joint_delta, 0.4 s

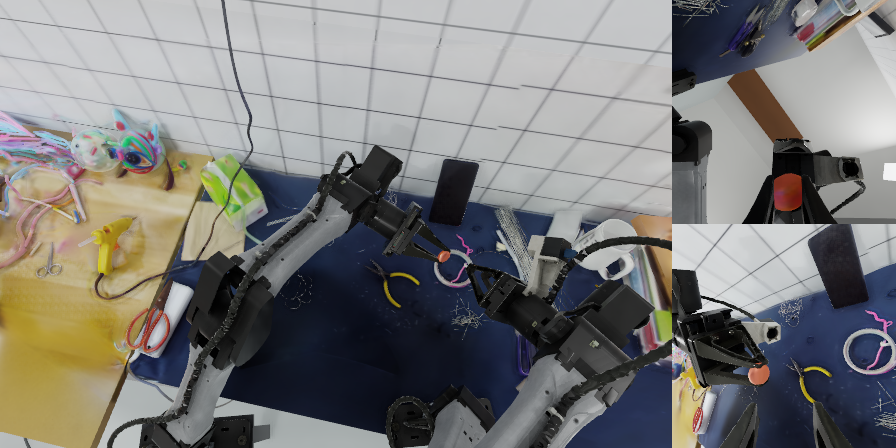R joints -54 52 50 -64 -57 -16, 215 -286 232, 81 31 -50, -9 -77 -63, 40. L joints -43 131 115 -42 74 -87, 265 -235 210, -55 -80 -23, 59 -57 57, 20. Camera 24 -33 819, 46 -4 -89, -8 -100 0

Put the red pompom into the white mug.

R514485480492457513501 L500499500500500500497
